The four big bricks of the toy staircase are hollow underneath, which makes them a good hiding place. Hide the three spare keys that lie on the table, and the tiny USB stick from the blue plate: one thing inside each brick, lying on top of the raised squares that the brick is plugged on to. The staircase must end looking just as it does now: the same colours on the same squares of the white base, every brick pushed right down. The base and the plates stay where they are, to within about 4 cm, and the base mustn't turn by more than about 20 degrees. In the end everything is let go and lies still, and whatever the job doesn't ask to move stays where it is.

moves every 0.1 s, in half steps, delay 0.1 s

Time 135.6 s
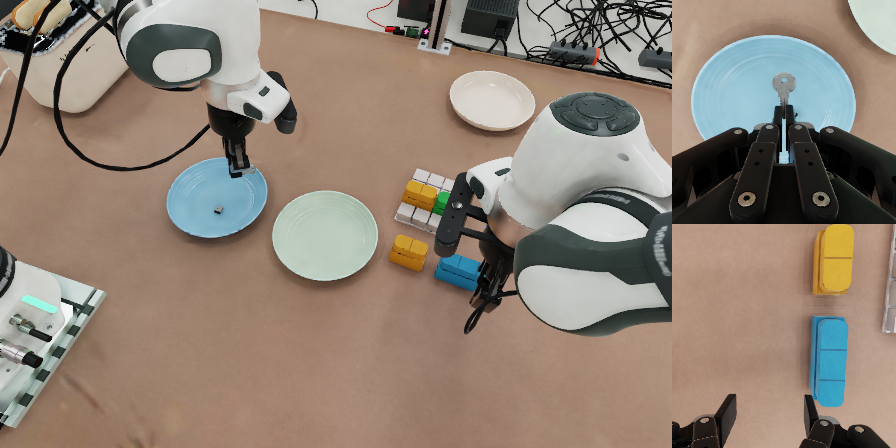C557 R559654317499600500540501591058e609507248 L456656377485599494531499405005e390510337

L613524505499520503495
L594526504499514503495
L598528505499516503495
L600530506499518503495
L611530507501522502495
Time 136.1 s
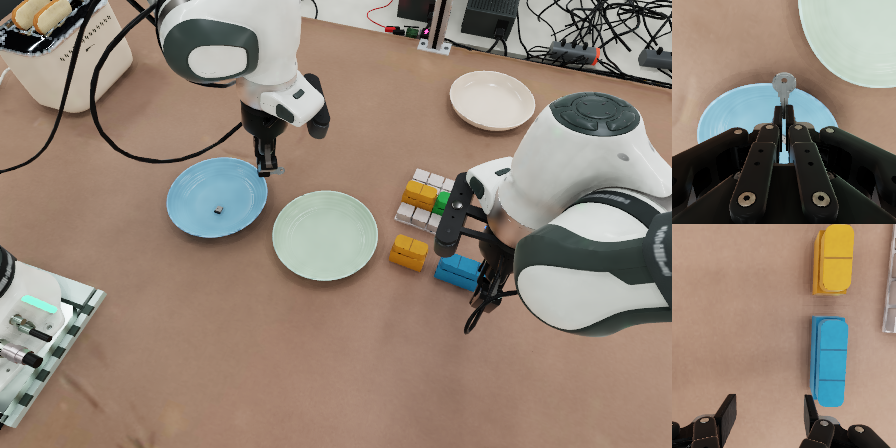C557 R559654317499600500540501591058e609507248 L471654377485599497518499402005e395514342

L592532507501516502495
L597532508499518504495
L599534509499520504495
L612532511499524504495
L593536511499518504495
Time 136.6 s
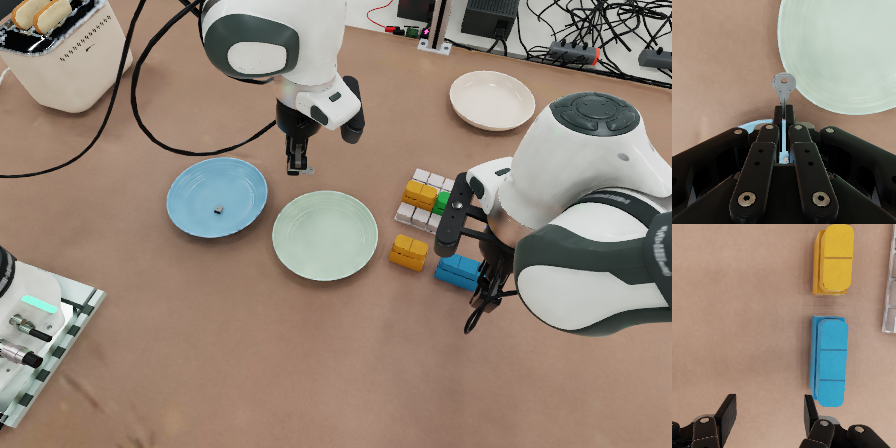C557 R559654317499600500540501591058e609507248 L484653376484599499507500400005e401518347

L595538510499520504495
L600540513499522504495
L611538513501526504495
L590540514501518504495
L595544514502518506495
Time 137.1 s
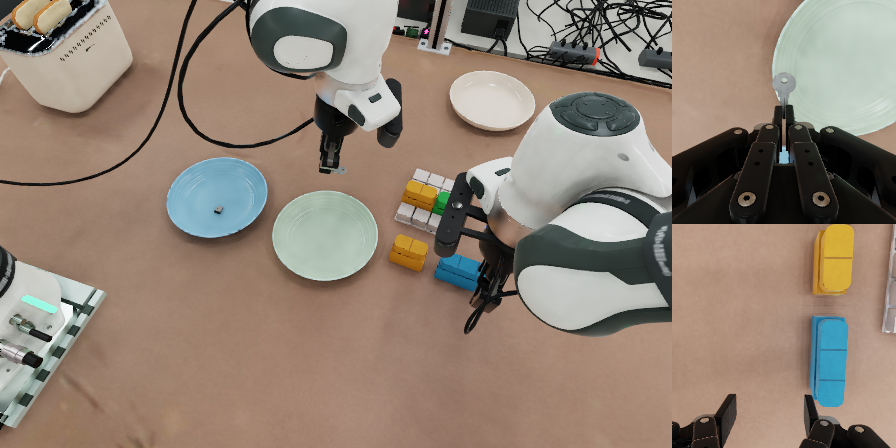C557 R559654317499600500540501591058e609507248 L498650376483599501492500400005e409524350

L597544516502520506495
L610544518502524506495
L589546518502518506495
L594550519504518505495
L597552522504520505495
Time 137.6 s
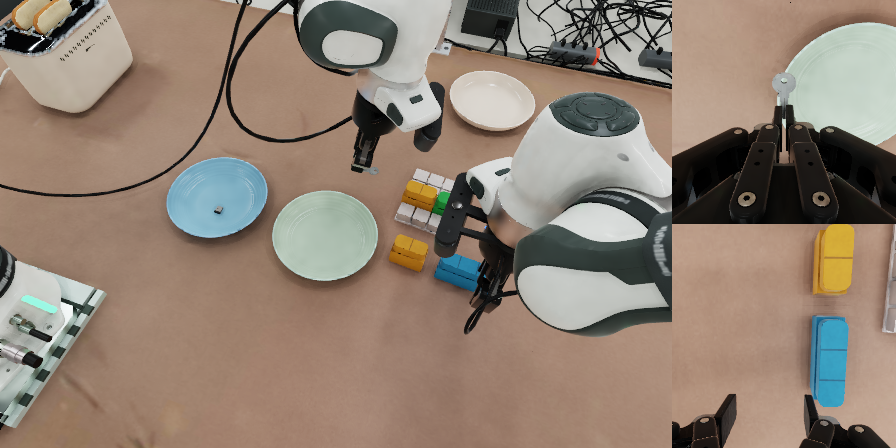C557 R559654317499600499540501591058e609507248 L514648374482598502478498402006e418533353

L608550525506524505495
L587552523506518505495
L591556522506516506495
L587560523506516506495
L587560525506518506495
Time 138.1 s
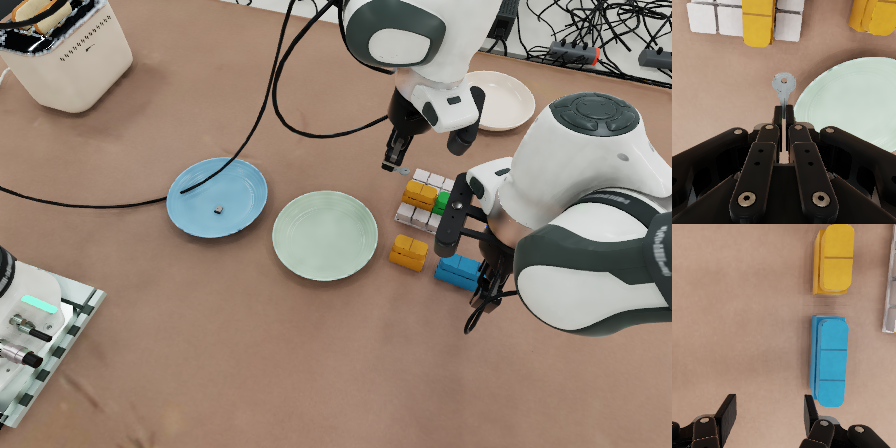C557 R559654317499600499540501591058e609507248 L526647374482598504466498406006e426541353

L581562525506516506495
L563564526508510504495
L546576527508504504495
L530584528508502504495
L519588528508500506495
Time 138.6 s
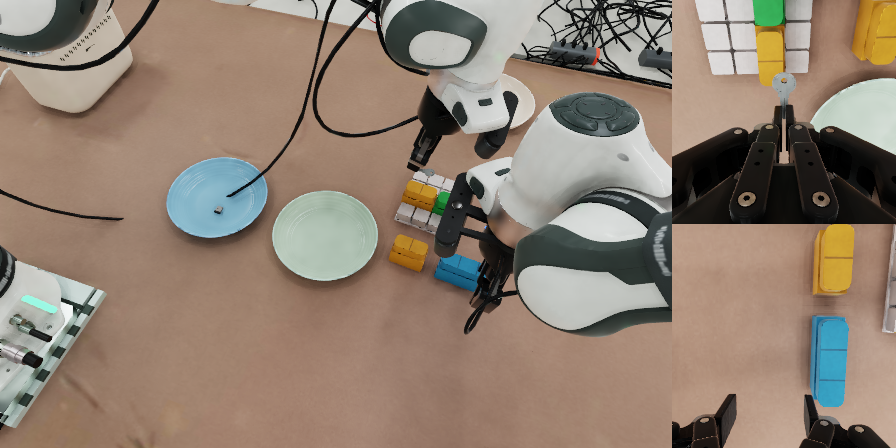C557 R559654317499600499540501591058e609507248 L537647374482598505457497410006e434552351

L515586527510500505495
L512580524510498505495
L509578522510498505495
L507578521510498505495
L505578522511498503495
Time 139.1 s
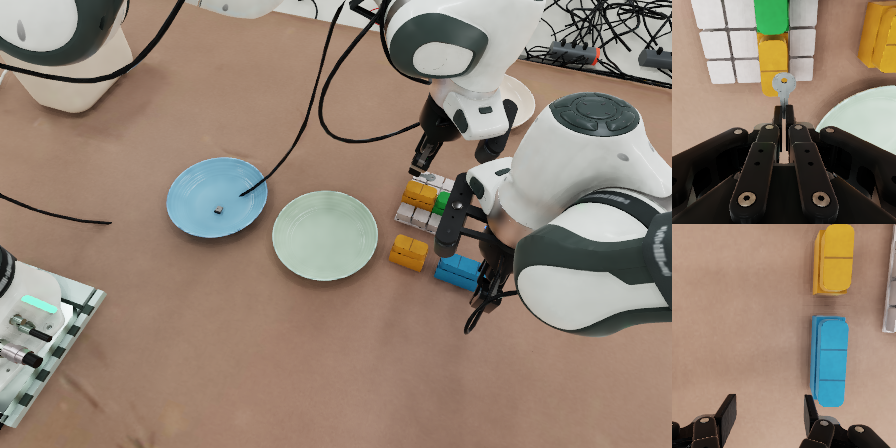C557 R559654317499600499540501591058e609507248 L538651375482598504457496410006e435555351

L505576522511498503495
L507572521511498503495
L508568520511498503495
L508568520511498503495
L508566520511498503495
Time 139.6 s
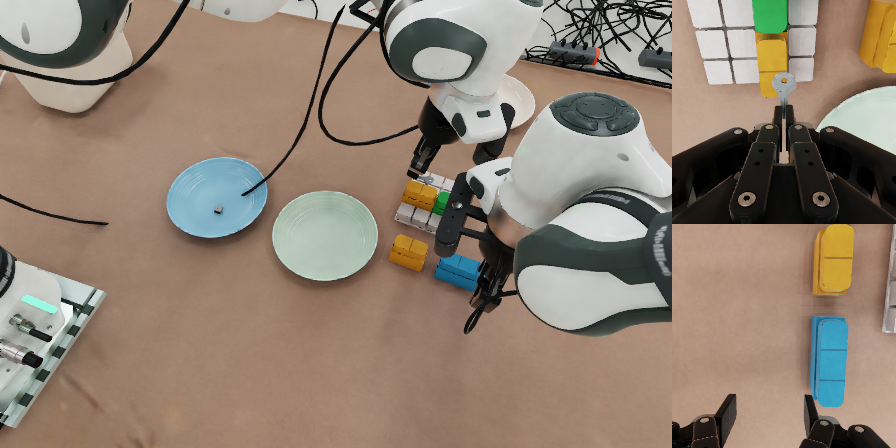C557 R559654317499600500540501591058e609507248 L537652375481598504457496410006e436557351

L508566520511498503495
L511562515509498501495
L509552508504496501495
L504538501
L500522500
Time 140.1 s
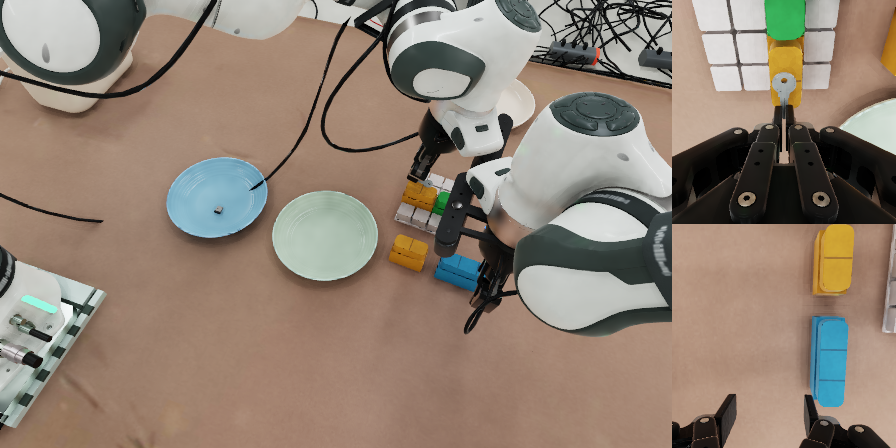C557 R559654317499600500540501591058e609507248 L539659377480598509457500410006e438560350

L498506501
L496494501
L496490501
L493492498
L493494498
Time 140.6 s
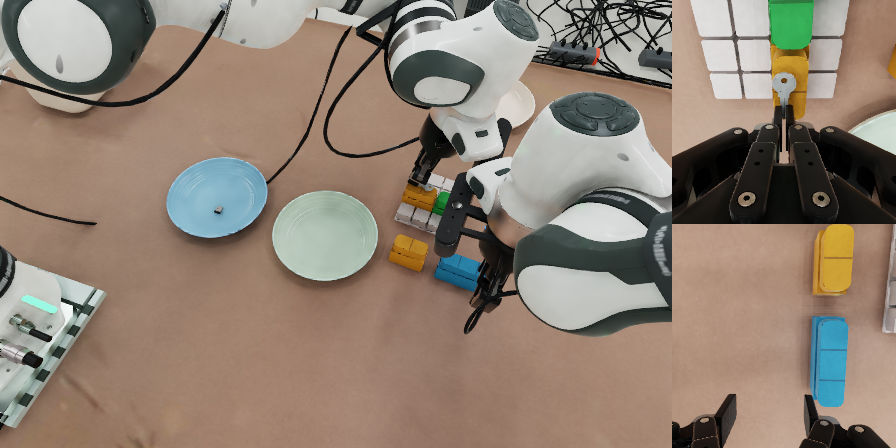C557 R559654317499600499540501591058e609507248 L539661378481598509458500409005e439563351

L492496496
L492496496
L492496496
L492496496
L492496496
L492496496
L492496496
L493498498
L494500500
L494500500
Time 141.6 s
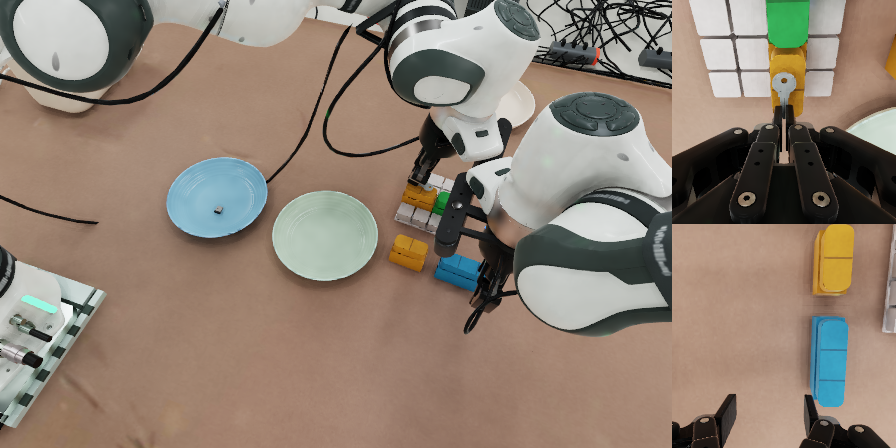C557 R559654317499600499540501591058e609507248 L539661377480598509457500410005e438562350

L496502501
hold
hold
L501502497
L503506495
